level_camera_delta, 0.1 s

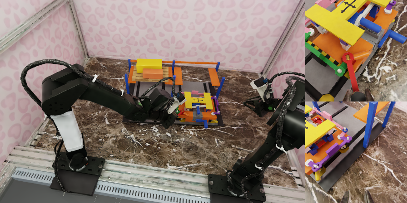R 417 607 551, -50 58 65, 79 0 61, 19. L 101 652 510, 65 65 40, 52 1 -85, 17. Camera 746, 0 74 67, 100 0 0

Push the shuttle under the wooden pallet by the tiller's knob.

R500500500500500500501 L502500498499501499495
